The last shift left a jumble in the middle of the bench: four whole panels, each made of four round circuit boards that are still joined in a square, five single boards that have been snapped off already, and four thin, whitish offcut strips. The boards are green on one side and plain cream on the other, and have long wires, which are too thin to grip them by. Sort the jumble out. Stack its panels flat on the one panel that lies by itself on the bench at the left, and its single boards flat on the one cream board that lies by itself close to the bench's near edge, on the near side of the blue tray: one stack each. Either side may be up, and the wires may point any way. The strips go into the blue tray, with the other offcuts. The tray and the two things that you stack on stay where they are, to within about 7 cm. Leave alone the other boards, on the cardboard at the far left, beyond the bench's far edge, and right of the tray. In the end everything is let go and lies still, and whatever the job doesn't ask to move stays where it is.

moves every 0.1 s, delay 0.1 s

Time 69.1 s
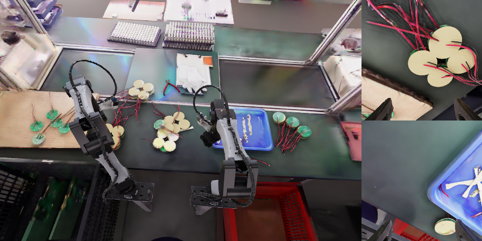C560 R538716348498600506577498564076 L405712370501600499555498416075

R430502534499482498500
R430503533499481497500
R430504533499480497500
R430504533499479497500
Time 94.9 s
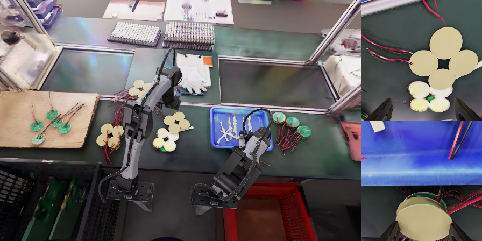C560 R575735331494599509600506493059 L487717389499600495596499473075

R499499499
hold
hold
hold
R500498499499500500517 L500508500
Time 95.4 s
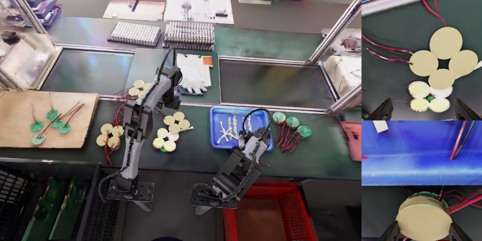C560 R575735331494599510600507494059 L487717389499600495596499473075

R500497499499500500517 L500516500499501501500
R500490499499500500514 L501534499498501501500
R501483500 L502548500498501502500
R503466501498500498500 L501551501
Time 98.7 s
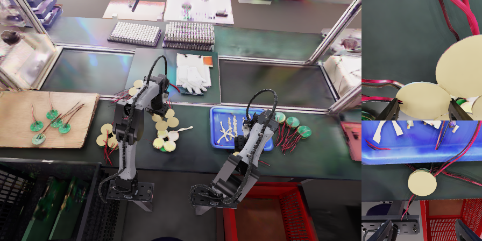C560 R575712332499600498600501493076 L469725384498600494592499460060

R453505524500523500492 L423485482506528497490
R440506530500532500488 L424489485508529498490
R435508533500539500492 L425489487510529498490
R434509536500545500488 L425488487511529498490
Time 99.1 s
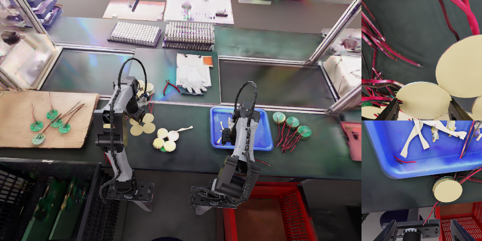C560 R558713340499600497598501480063 L441723377500600495582497443060

R435507540502548500492 L424487487511529498490
R434506542503549500489 L430490489511529498490
R433506542503550500492 L437492489510530498490
R433507542503549500488 L459504494509525498490
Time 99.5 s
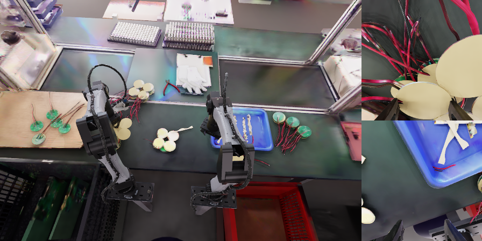C560 R536715352500600496585498447048 L414723371500600500570500428060

R433507541502548500492 L475516499508519498490
R442507535502543500491 L491522504506513498490
R450506530501539500495 L499523507505509498490
R467505519500531500500 L501517509505505498490
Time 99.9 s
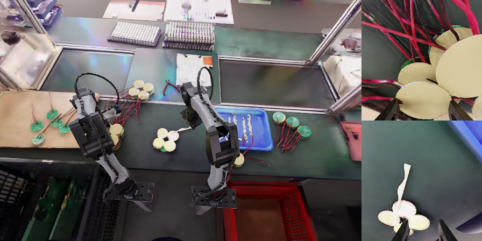C560 R514717367499600499559500419035 L405728368501600502558501418060

R478504512499524499500 L501512509506503499490
R492504503498515499500 L501506508506502498490
R498503499498509498500 L502502507505502498490
R501504497498505498500 L502501506504501498490
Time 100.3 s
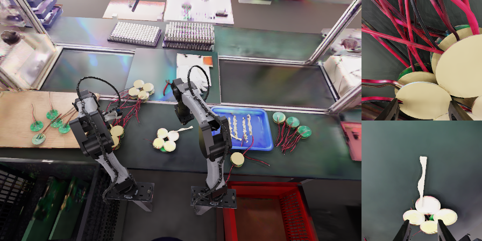C560 R507717372498600501540501409034 L405732369501600503555502417060

R501504498499503499500 L503501505504501498490
R501504498 L503501505504501497490
R501504499 L503501504504501497490
R501504499 L503500504504501497490
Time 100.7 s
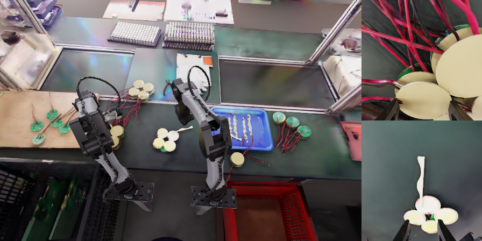C560 R507717372498600500537501407034 L405732369501600503555502417060

R501503499 L503500504503501498490
R501503499 L503500504503501498490
R501503499 L503500504503501498490
R501503499 L503500504503501498490
R501503499 L503500504503501498490
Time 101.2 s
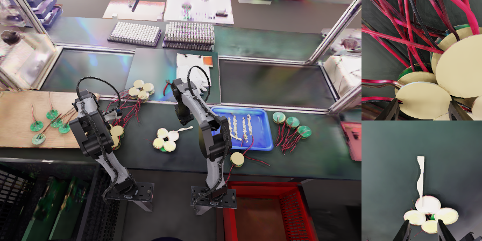C560 R507718372498600500537501407034 L405732369501600503555502416060

R501502500 L503500504503500498490
L503500504503500498490
L503500504503500498490
L503500504503500498490
R500508501 L503499504503500498518
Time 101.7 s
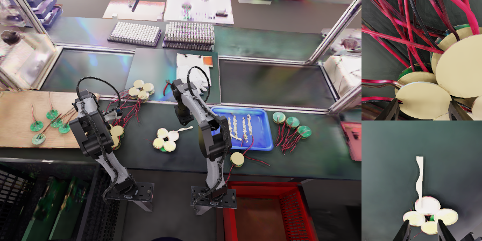C560 R507718372499600500537500407034 L405732369501600503555502416060

R500516502500501499500 L503498504503500498518
R499534503500503499500 L503491504503500498513
R497547506500505499500 L502482502
R496548508501504500500 L501464500499500500500
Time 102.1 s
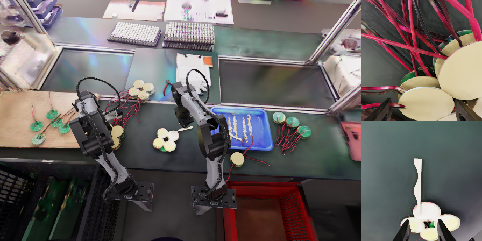C560 R507725371500600497536498407034 L405733370502600506555503416075

R495542511503504501500 L500447500497500501500
R495527511505502502500 L499438500496500501500
R496517511505502502500 L501439494493499501500
R496511509504501502500 L505454487491499500500
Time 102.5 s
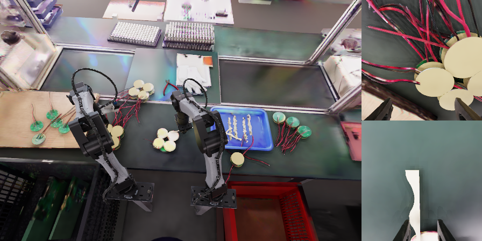C560 R507739371500600496533496406034 L404720374502600508555505416075

R497510507503501501500 L506469484489499500500
R499507504 L506486483490499499500
R500504502 L504493486492498500500
R500501502 L502495490494498501500
